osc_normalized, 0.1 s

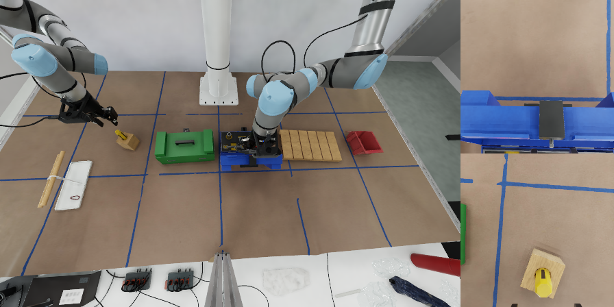R 412 -502 202, 0 1 -100, 7 -100 -1, 59. L 579 146 231, 0 1 -100, 0 -100 -1, 34. Camera 856 -3 807, -42 7 -91, 6 100 5

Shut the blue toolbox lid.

[0.000, 0.000, 0.000, 0.000, 0.000, 0.000, -0.32, 0.053, -0.001, -0.065, 0.000, 0.000, 0.000, -0.18]
